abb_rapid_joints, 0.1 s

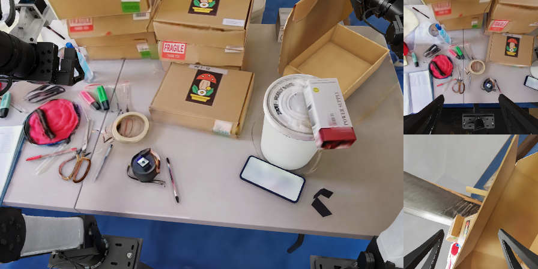R joints -3 113 93 15 -32 58, 595 -247 331, 87 48 -7, 18 -45 -88, 94. L joints 13 77 98 -83 6 12, 278 344 322, 48 0 -87, -1 -100 0, 95. Camera -75 0 718, 51 10 -86, 10 -99 -6
T_ROB_R: MoveAbsJ [-3.5,113.0,93.3,14.9,-32.3,58.3], vmax, fine, tool0;
T_ROB_R: g_MoveTo 94.2;
T_ROB_L: MoveAbsJ [12.8,76.7,98.4,-83.5,6.5,11.8], vmax, fine, tool0;
T_ROB_L: g_MoveTo 94.6;

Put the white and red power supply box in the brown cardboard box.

T_ROB_R: MoveAbsJ [-4.8,101.8,86.8,4.7,-32.4,47.0], vmax, fine, tool0;
T_ROB_R: g_MoveTo 94.6;
T_ROB_L: MoveAbsJ [12.1,75.7,96.2,-82.7,6.5,12.9], vmax, fine, tool0;
